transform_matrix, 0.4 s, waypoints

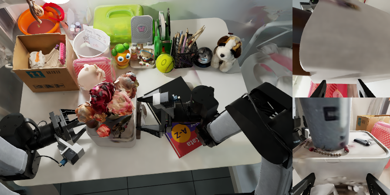R 272 4 91, 6 99 -9, 100 -6 -3, 87. L 267 167 79, 43 -89 -14, -27 2 -96, 51. Camera 42 4 728, 40 -3 -91, -4 -100 1
right matrix: 0.035 0.998 0.059 0.272 0.092 -0.062 0.994 0.004 0.995 -0.030 -0.094 0.091; gripper: 0.087
left matrix: -0.861 -0.272 0.430 0.267 -0.451 0.019 -0.892 0.167 0.234 -0.962 -0.139 0.079; gripper: 0.051

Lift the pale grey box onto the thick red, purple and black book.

right matrix: -0.036 0.999 -0.003 0.260 0.046 0.005 0.999 0.022 0.998 0.036 -0.046 0.114; gripper: 0.088
left matrix: -0.907 -0.264 0.329 0.245 -0.347 0.022 -0.938 0.150 0.240 -0.964 -0.112 0.092; gripper: 0.050
